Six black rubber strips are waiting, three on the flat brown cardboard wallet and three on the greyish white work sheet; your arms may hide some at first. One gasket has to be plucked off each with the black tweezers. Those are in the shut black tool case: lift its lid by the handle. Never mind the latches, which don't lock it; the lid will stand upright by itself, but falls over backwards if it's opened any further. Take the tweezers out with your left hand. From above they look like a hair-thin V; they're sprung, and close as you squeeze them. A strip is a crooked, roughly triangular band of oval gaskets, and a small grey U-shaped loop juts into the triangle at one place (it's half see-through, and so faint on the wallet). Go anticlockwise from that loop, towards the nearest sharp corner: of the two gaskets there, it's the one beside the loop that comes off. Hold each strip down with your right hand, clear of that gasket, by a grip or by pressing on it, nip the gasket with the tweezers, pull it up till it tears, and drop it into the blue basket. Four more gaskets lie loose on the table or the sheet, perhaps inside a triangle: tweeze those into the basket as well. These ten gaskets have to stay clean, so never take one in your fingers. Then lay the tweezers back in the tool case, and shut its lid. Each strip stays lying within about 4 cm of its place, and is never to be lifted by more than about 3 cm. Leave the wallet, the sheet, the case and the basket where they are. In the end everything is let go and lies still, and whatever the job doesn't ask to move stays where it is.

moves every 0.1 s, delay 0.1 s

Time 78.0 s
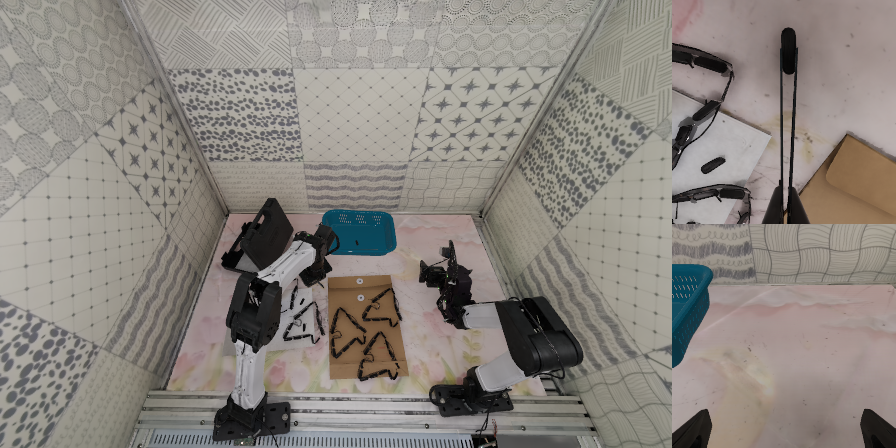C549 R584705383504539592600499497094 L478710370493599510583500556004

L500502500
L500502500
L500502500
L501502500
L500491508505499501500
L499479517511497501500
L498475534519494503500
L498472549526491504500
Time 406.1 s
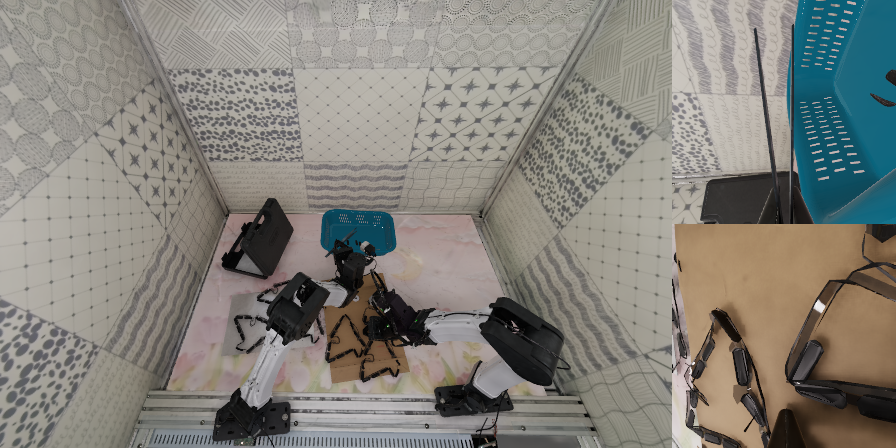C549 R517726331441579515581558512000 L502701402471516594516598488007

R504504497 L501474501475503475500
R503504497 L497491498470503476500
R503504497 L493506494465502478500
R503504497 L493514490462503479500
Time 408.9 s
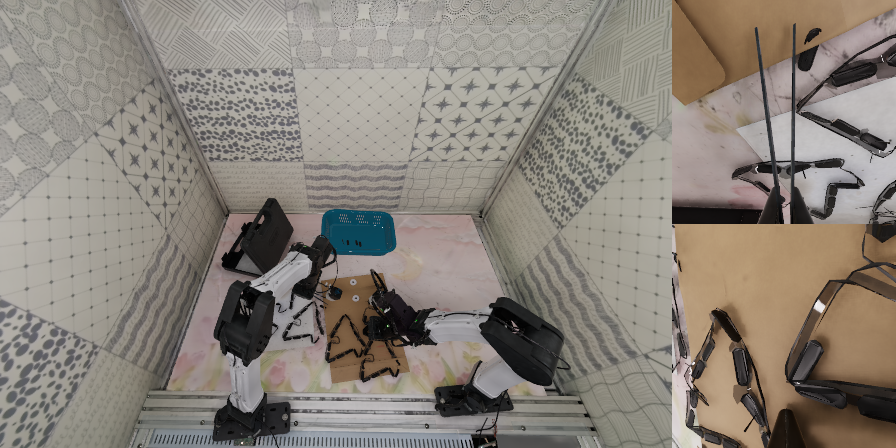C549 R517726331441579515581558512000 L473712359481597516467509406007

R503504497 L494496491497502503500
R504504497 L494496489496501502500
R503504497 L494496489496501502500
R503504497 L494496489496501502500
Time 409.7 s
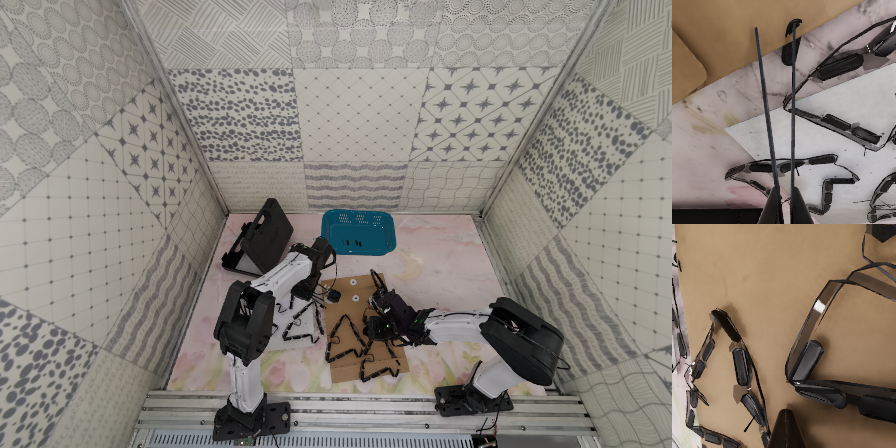C549 R517726331441579515581558512000 L471712356479597513465505407007

R503504497 L500496501
R503504497 L500498501
R503504497
R503504497
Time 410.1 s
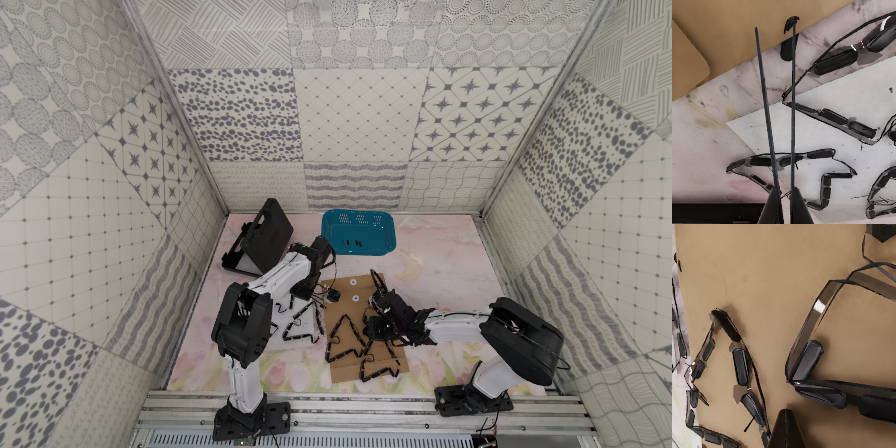C549 R517726331441579515581558512000 L471710356479597514465506407007

R503504497
R504504497 L500504500499500501500
R503504497 L499507499498500502500
R503504497 L499507499
R503504497 L499507499
R503504497 L498507499
R503504497 L498507499
R503504497 L499507499
R503504497 L499507499
R503504497 L499506499
R503504497 L499503499
R504504497
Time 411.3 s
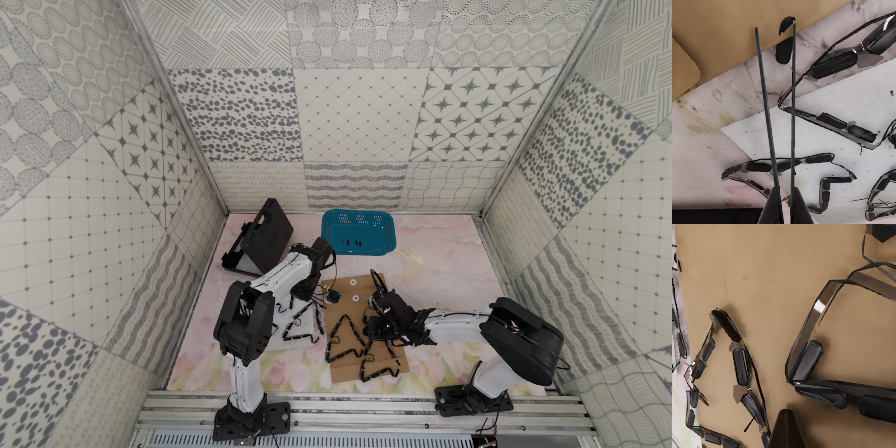C549 R517726331441579515581558512000 L471712356478597513465504407007

R504504497
R503504497
R503504497
R504504497
R504504497 L501501500499500500500
R503504497 L502504499
R503504497 L502504499
R504504497 L502503500
R503504497 L502502500
R503504497 L502501500
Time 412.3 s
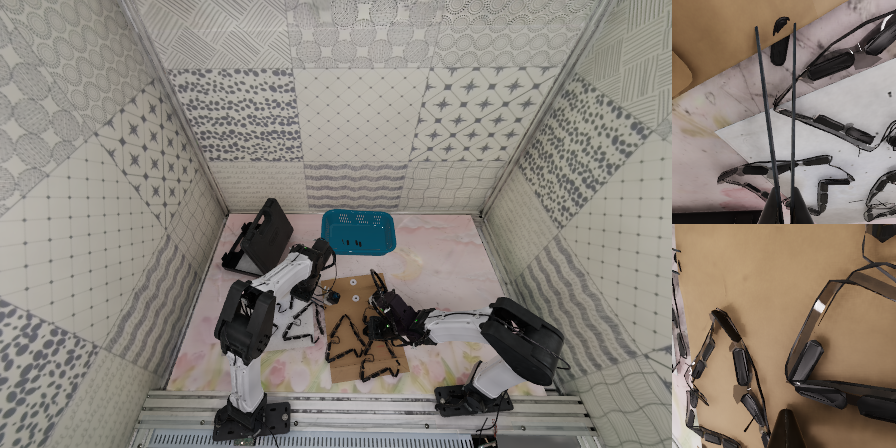C549 R517726331441579515581558512000 L471713355477597512465503407007

R503504497 L502501500
R503504497 L502501500
R504504497 L502501500
R504504497 L502501501
R503504497 L502501501
R503504497
R504504497
R503504497
R503504497
R503504497
R504504497 L500500501500500500500
R504504497 L500500501500500500495
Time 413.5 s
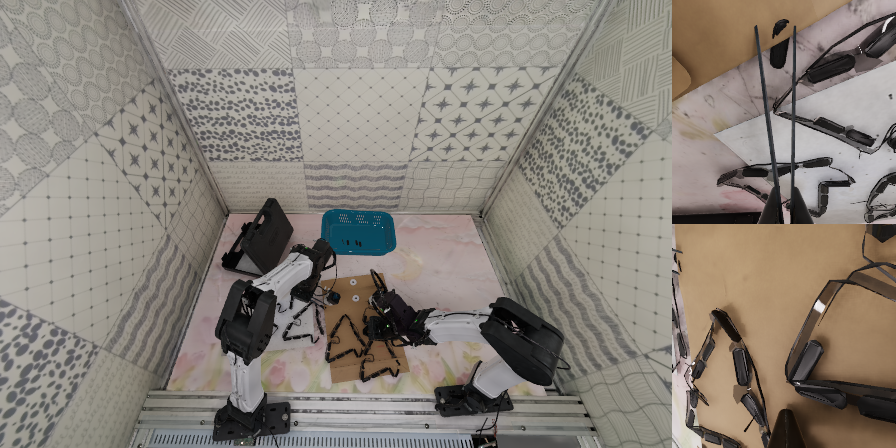C549 R517726331441579515581558512000 L471713355477597511464503407007

R504504497 L500500500499500500495
R503504497
R503504497
R503504497 L500489501502500499500
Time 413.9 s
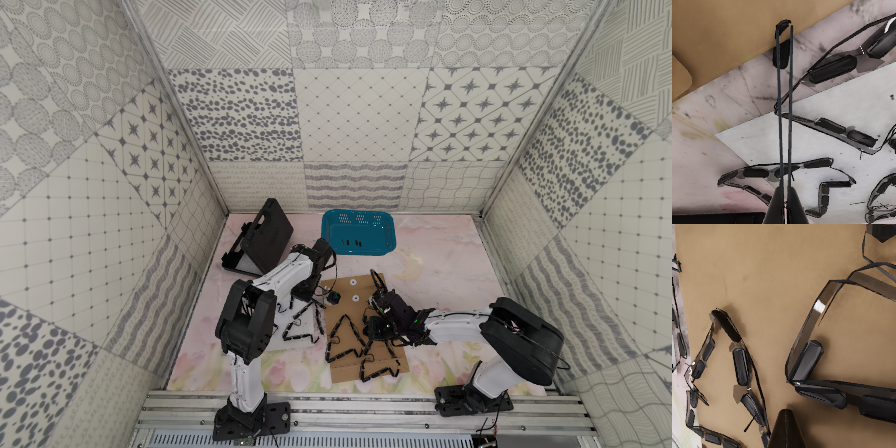C549 R517726331441579515581558512000 L471714355477597511465503407003

R504504497 L501480503505500497507
R503504497 L501476503506500497500
R503504497 L501473504508500496500
R503504497 L501474503507500496500
R504504497 L501478503506500497500
R504504497 L501484502504500498500
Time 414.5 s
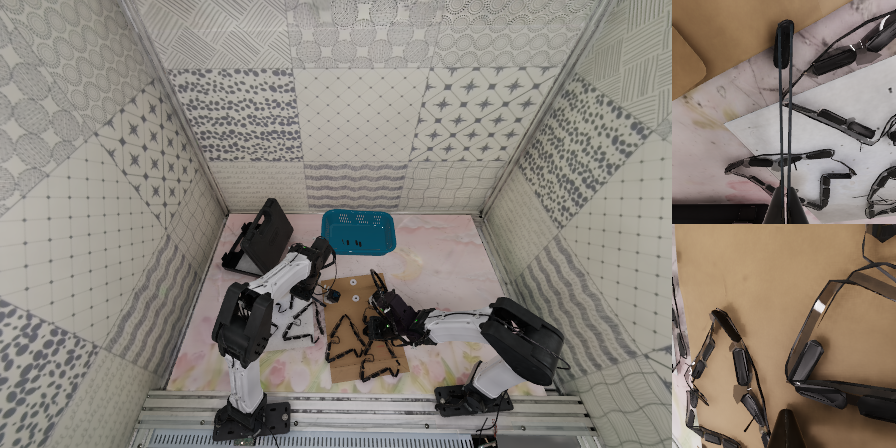C549 R517726331441579515581558512000 L471710356479597515465507407003

R504504497 L500487502504500498500
R503504497 L501486502504500498500
R503504497 L501487502504500498500
R504504497 L500488502503500498500
R504504497 L500491501
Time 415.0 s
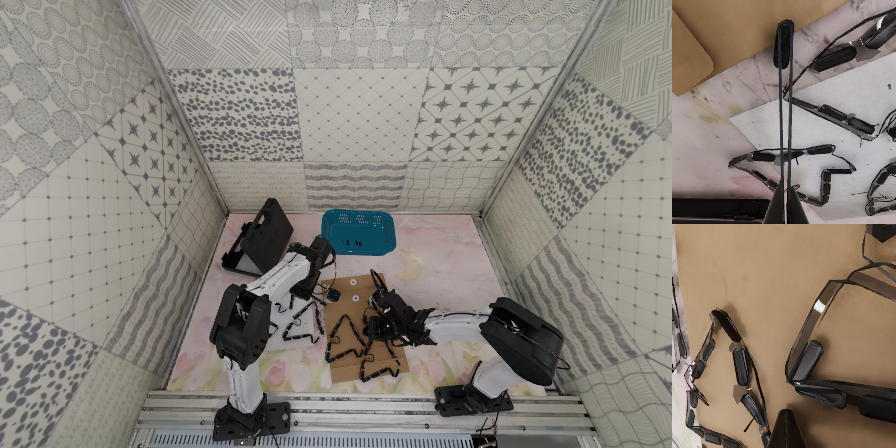C549 R517726331441579515581558512000 L471708356480596517465509407003

R503504497 L500495501
R504504497
R504504497
R503504497
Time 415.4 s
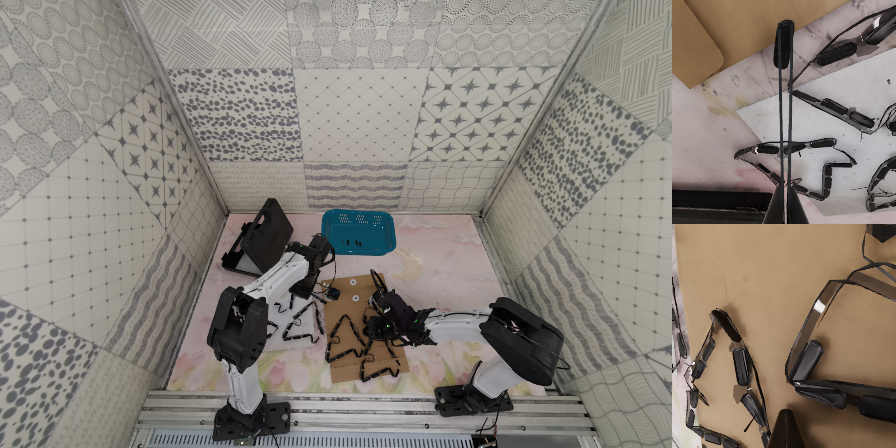C549 R517726331441579515581558512000 L471706356481596518465510407003

R503504497
R500489500502500502500 L503492503503500498500
R497475504506500506500 L505483507506500496500
R494461506509500510500 L514478520510500492500
R489448509512499514500 L522476533513500489500
R480443508510496519500 L531477546517500486500
R476447503507493520500 L537480554519500484500
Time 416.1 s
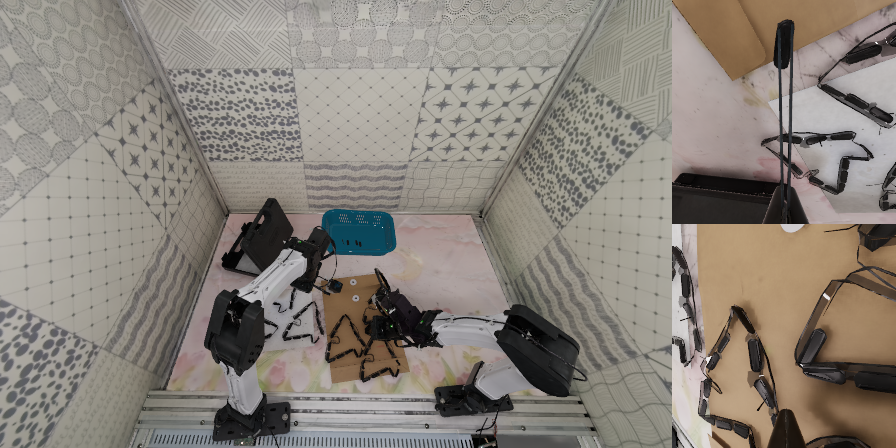C549 R518719331438576520578561515000 L476698363489595529466524409003

R474450495504489522500 L541482559522501484500
R470446490502485525500 L544484563524501485500
R472440487504482529500 L547487565528501486500
R474437485505480531500 L550486566532500487500
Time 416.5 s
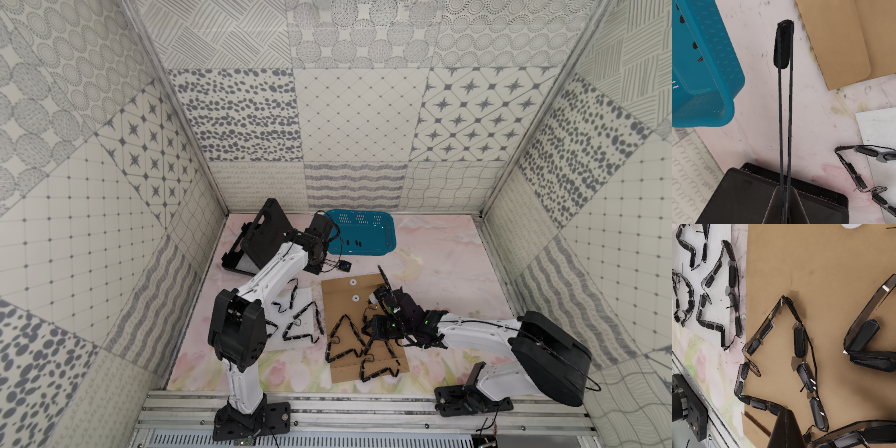C549 R514713326427568510569570519000 L486690379503586550470549418003

R483443487509482529500 L547490563536497490500
R491450489512485526500 L542494560539493492500
R500462495516491521500 L531504550539488495500
R504469502519496517500 L523510542539484496500
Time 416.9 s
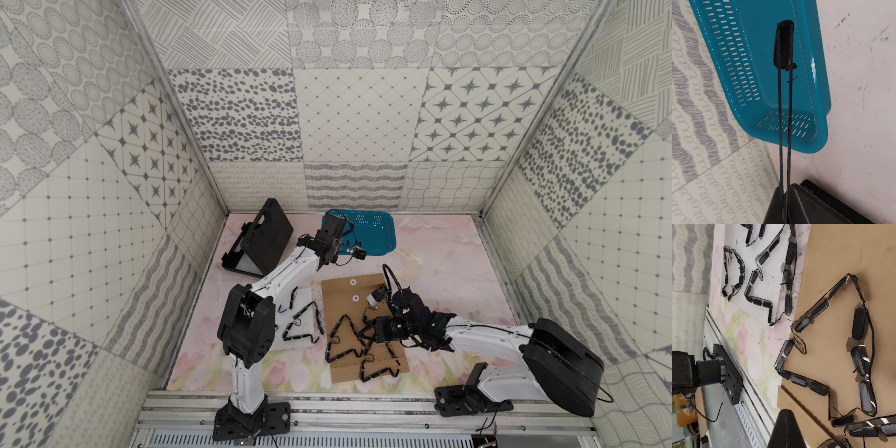C549 R513706321417555502554580528000 L500688392509566575475574438003

R508477509522500512500 L512510533539479494500
R509482514524504509500 L505506527540476492500
R510486519525507506500 L498502521540473488500
R511489522526508504500 L492500516540471485500
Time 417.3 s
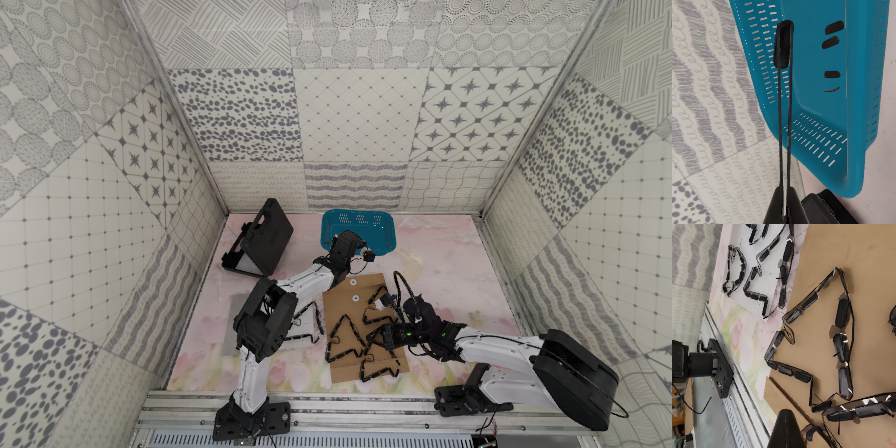C549 R519710320417555510555576536000 L504696398497540592483590460003

R507488522524507503500 L488500512537472482500
R504488521523505503500 L485501508534474481500
R499485518519503504500 L485502505528478482500
R495484515516501505500 L486503503523483484500
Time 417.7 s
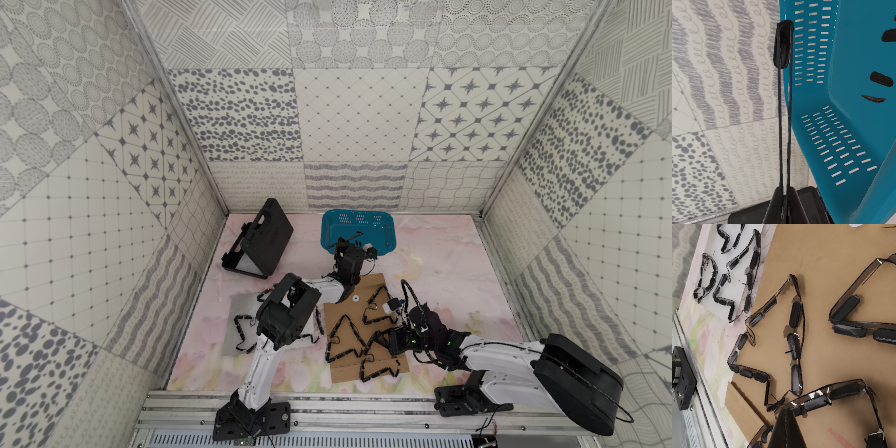C549 R525716322422559522562566541000 L503700402480515597498599485003

R492480513513500506500 L491499501517488487500
R490477512511499507500 L494494500513492489500
R489474511510499509500 L497493499510495491500
R488474510509499509500 L498496499507496493500
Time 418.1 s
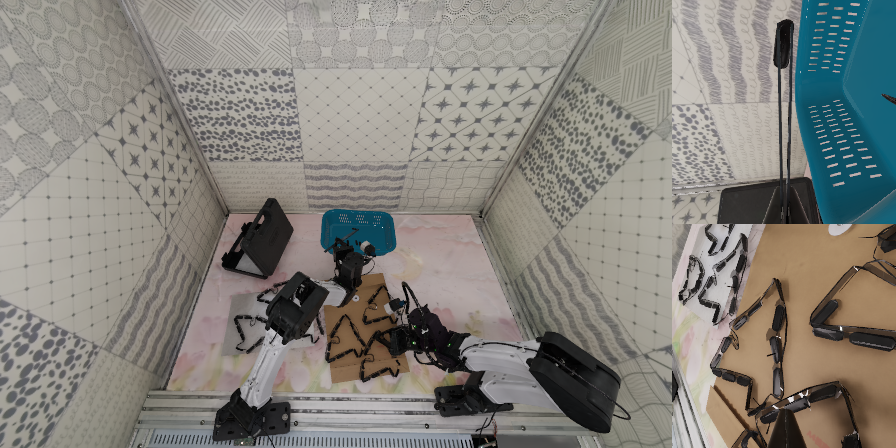C549 R526717323424561525565563543000 L501700403473507596505600495003

R488474509509499509500 L499500498506497494500
R488474509509499509500 L499501498505497495500
R489476508508498508500 L499503498504498496500
R491479507507499507500 L499504499502498497500
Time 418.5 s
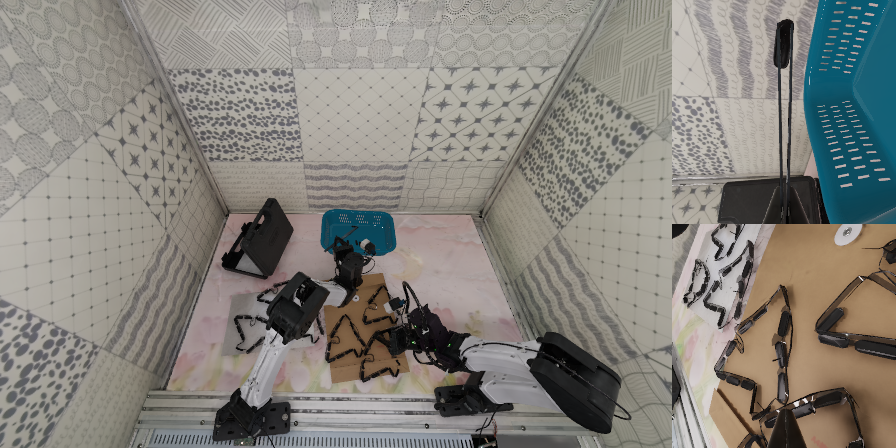C549 R524715324422557527562564545000 L501699403471504596509600498003

R493485505504499505500
R495490504502499504500
R497494502
R498497500
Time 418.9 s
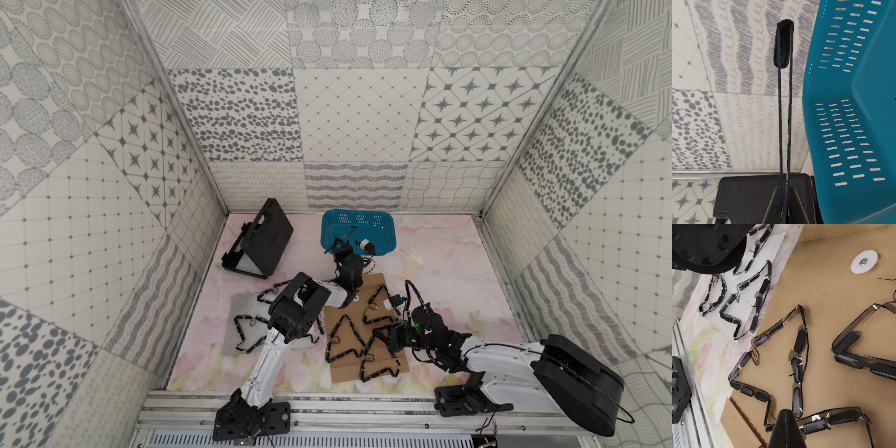C549 R523711325420552529559564549000 L501700403470503595511599500003

hold
hold
hold
R501502500
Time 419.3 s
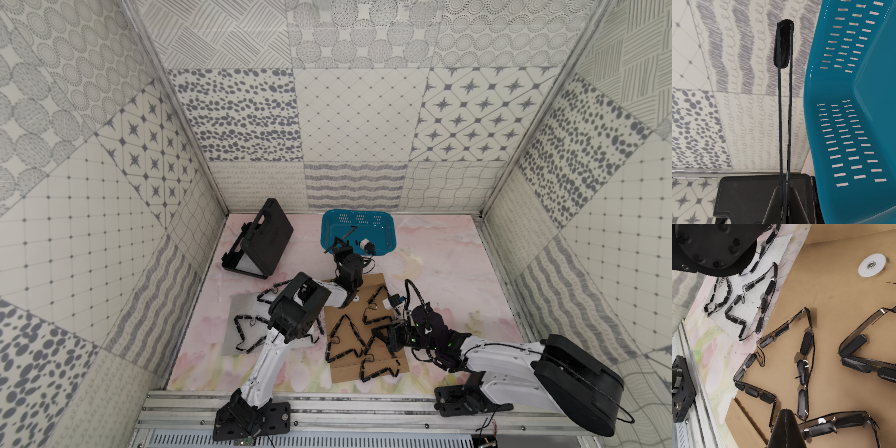C549 R522710325419552528558565549000 L501700403470503595511599500003

R501502500
R501502500
R501502500
R501502500
R501502500
R501502500
L501501500500501501514
L501501500500501501505
hold
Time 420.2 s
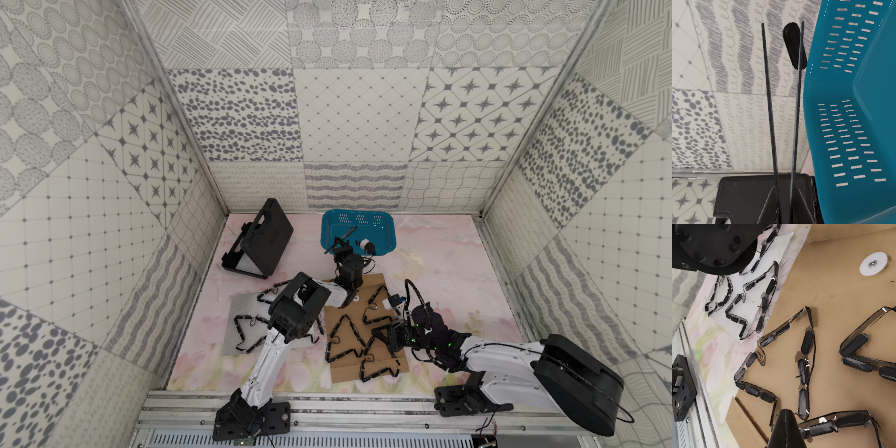C549 R522710325419552528558565549000 L501700403470504595511599500011

hold
hold
hold
hold
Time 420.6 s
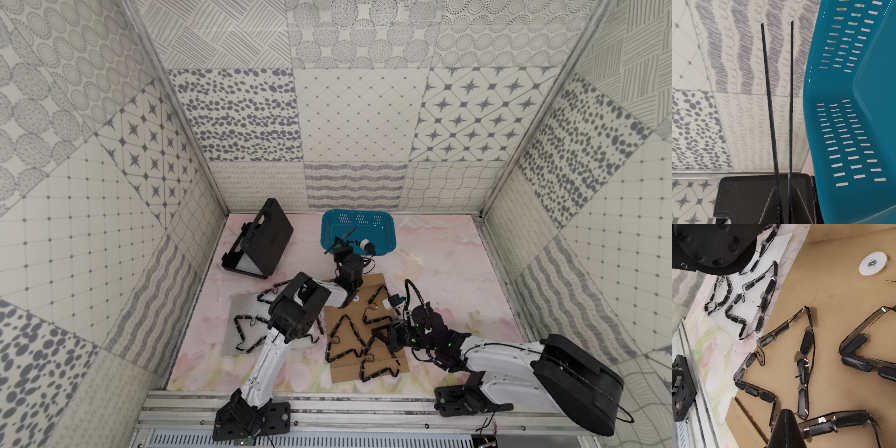C549 R522710325419552528558565549000 L501700403470504595510599499006

hold
hold
hold
hold
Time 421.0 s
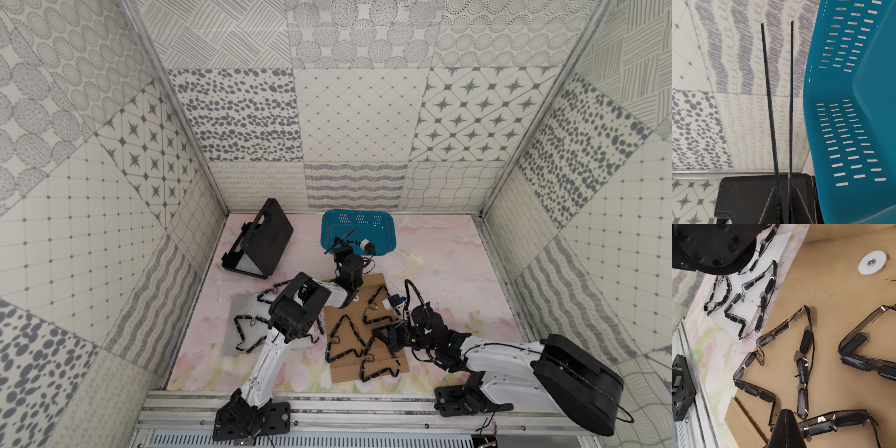C549 R522711325419552528558565549000 L501700403470503595510599500006

hold
hold
hold
L499501500500500500495
L499501500500500500495
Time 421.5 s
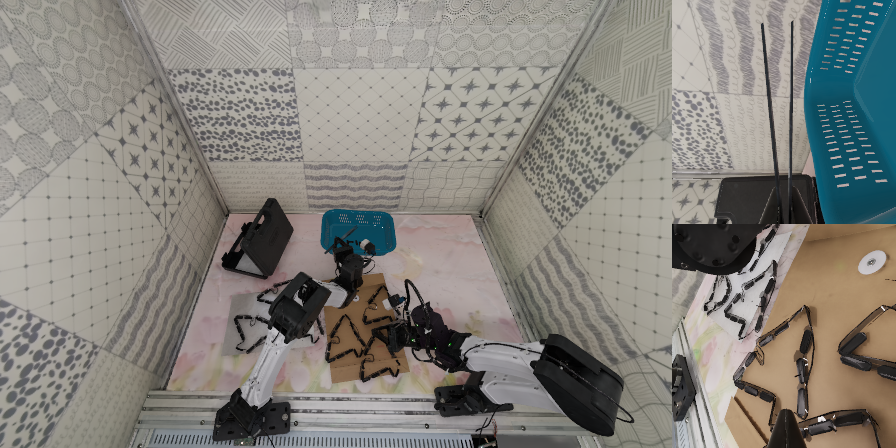C549 R522711325419552528558565549000 L501700403470503595510599500002

L499501500
hold
hold
L499501499499500500505
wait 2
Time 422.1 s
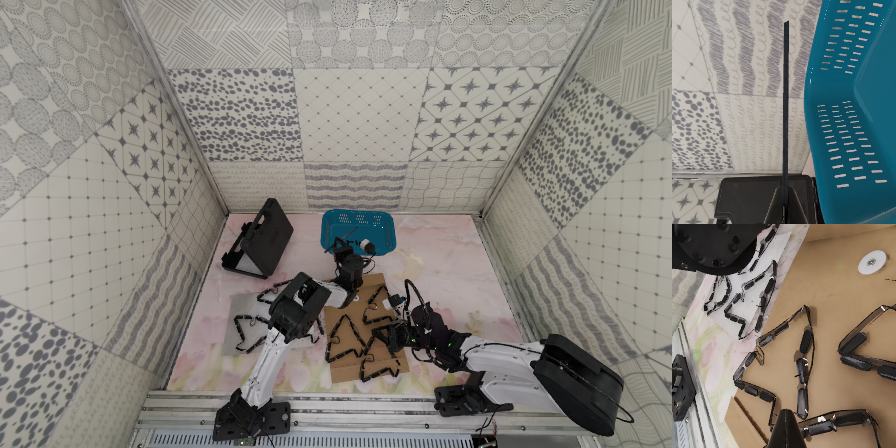C549 R522711325419552528558565549000 L501700403471503596510599500002

hold
hold
hold
L500499500500500499514
L500499500500500499507
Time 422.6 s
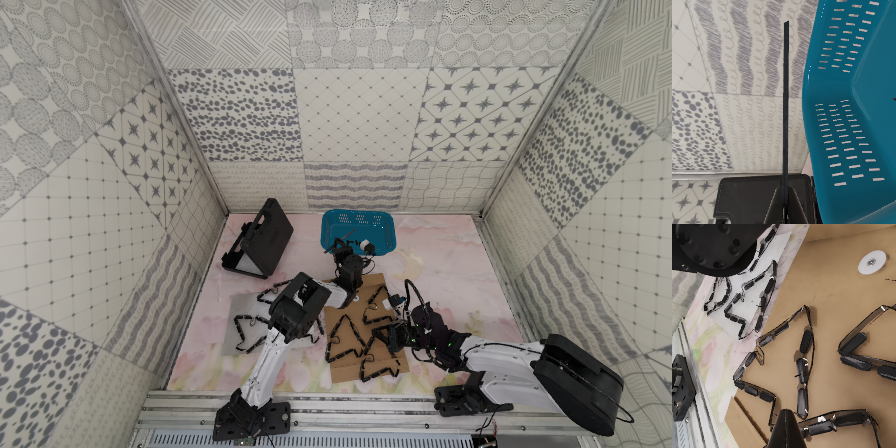C549 R522711325419552528558565549000 L501700403471504596510600499006

L500498500
L500498500
L500497500
L500497501
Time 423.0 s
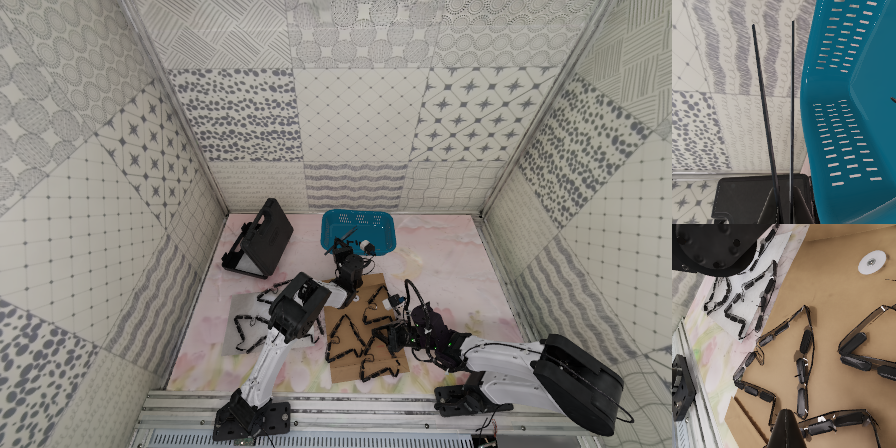C549 R522711325419552528558565549000 L501701403471504595510599499008

L500497501
L500497501
L500497500
L500497500
L500497500
L500497501
L500497500
L500497500
L500497500
L500497500
L500497500
L500497500
L500497500
L500497500
L500489501498500496500
L499480501495500492500
L500480500488501487500
L500484501481502483500
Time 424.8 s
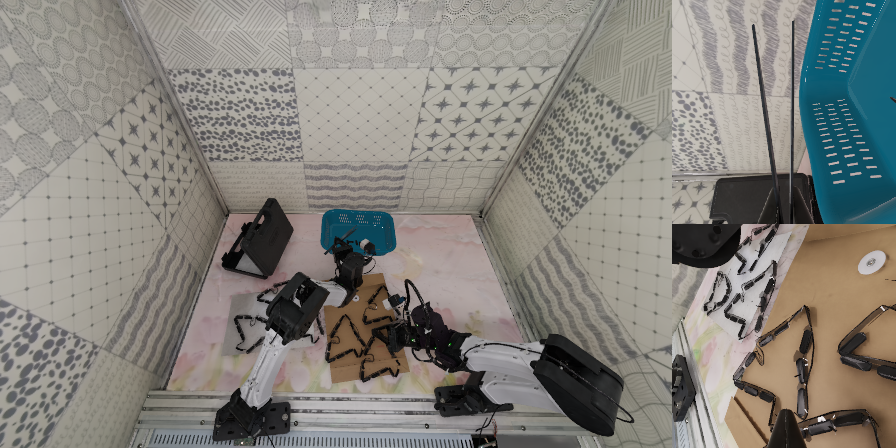C549 R522711325419552528558565549000 L501697402471510595516599495008

L501494501475503481500
L500508499469503481500
L496523497463503483500
L495533493460503484500
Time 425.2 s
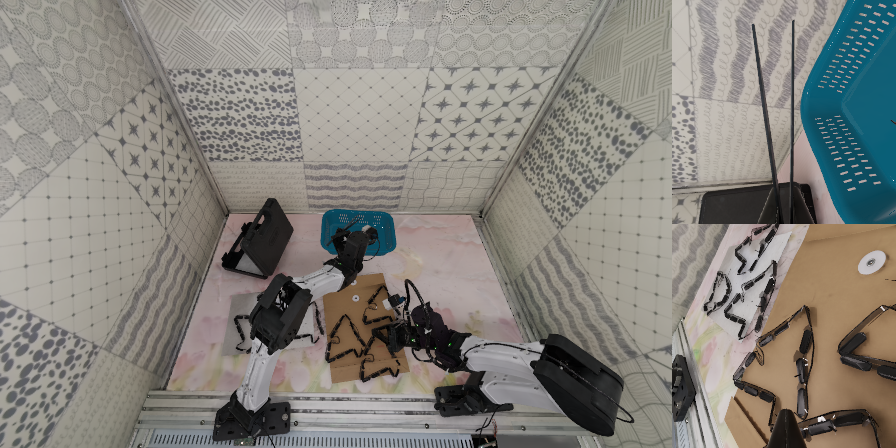C549 R522711325419552528558565549000 L503688405481534592536590475008

L495537489459504484500
L496538486458504483500
R499494501502500501500 L497537481458503483500
R498488501504500503500 L497539477457502483500
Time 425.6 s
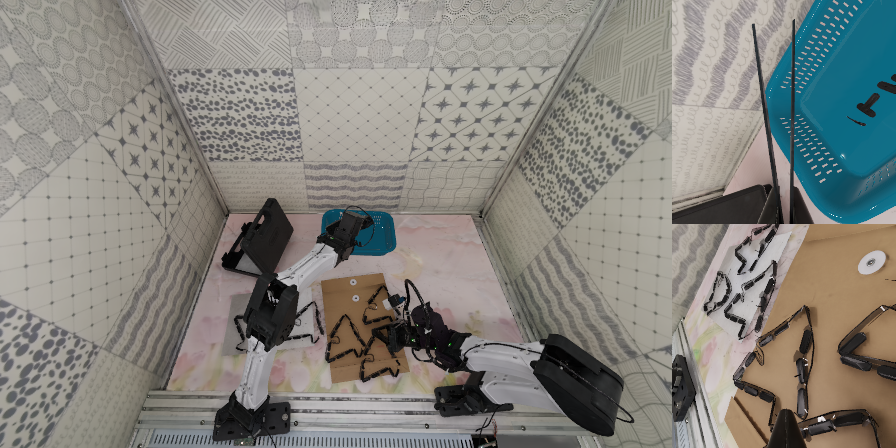C549 R523711325419552528559565549000 L502685406495562578551569449008

R497489501503500502500 L496541466456501485500
R496492500503500502500 L496539457455500485500
R495496500 L496535445454497486500
R494496501502499501500 L497529439454495487500
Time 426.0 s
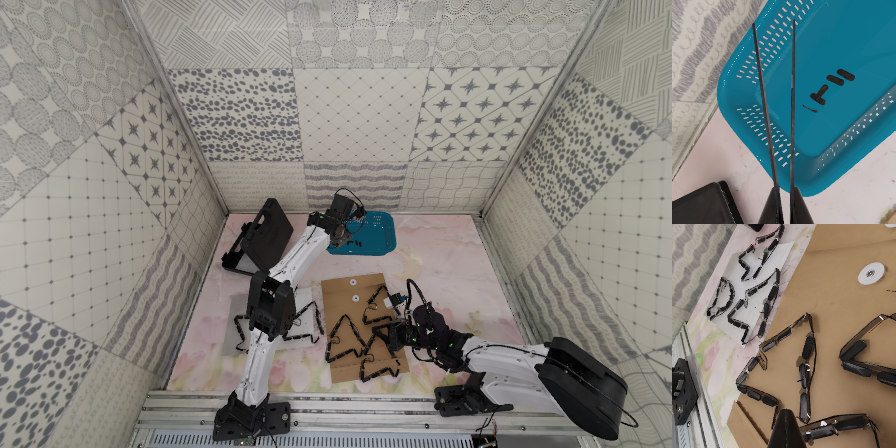C549 R523709326419550530559564549000 L501685401509584554561538431008

R490494501503498501500 L498528429454492491500
R487490502504498502500 L498528422453490494500
R483485506506498502500 L498525411455487500500
R481483509507499503500 L498520405458485505500
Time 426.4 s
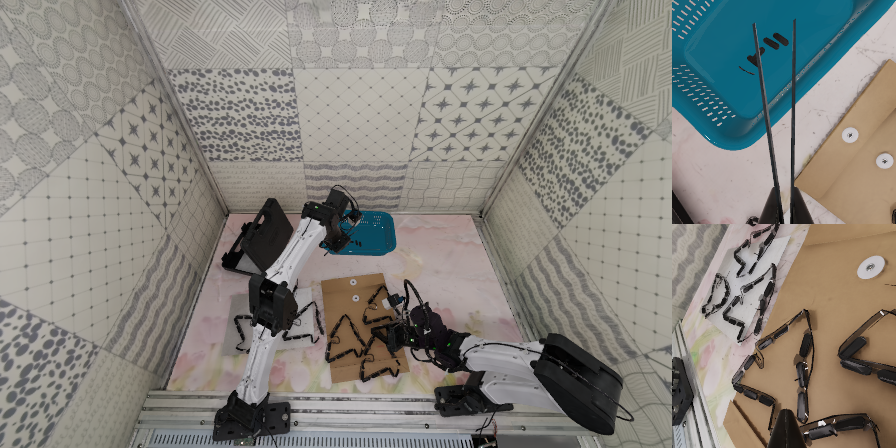C549 R521710326420552529559564550000 L500686384515596523570506429008

R482483515507500502500 L497520400464482512500
R483483519507501501500 L495515397470480516500
R486483525505501500500 L489503401478475514500
R489485529503501499500 L483497409483469513500
